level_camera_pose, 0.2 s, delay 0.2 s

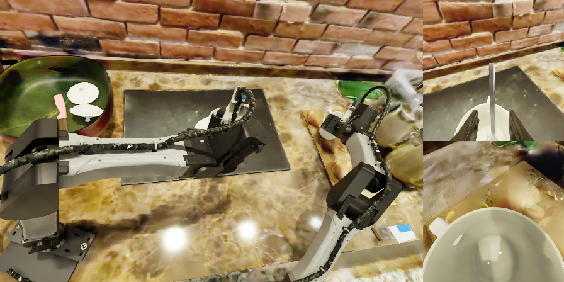R 630 645 509, 36 66 65, 87 1 -49, 81. L 135 449 365, 21 27 94, 98 2 -22, 36. Camera 710, 15 85 51, 98 -18 0
R657661377536566565587501451081 L534612341521527594598502478036

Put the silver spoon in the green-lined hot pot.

R657662377536567565587501451039 L535614350520527594598502478036
